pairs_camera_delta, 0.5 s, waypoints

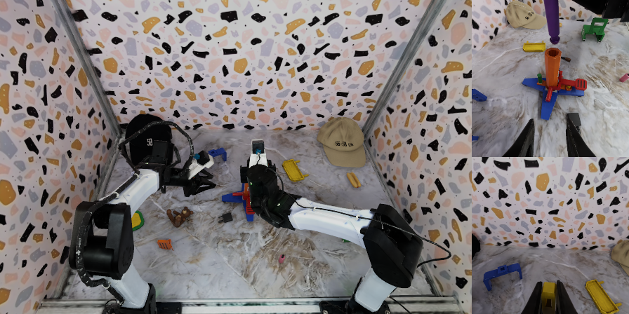R 62 -7 814, -2 -69 73, 100 -5 -2, 13. L -83 79 854, 83 15 53, 28 71 -64, 32. Camera 867, 3 -65 -76

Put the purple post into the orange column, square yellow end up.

R: position x=-8 y=+5 z=-11 rotation rx=+5.7 ry=-3.3 rz=+3.2 grip=-13 | L: position x=+0 y=-1 z=+0 rotation rx=+0.1 ry=+0.2 rz=+0.1 grip=+1
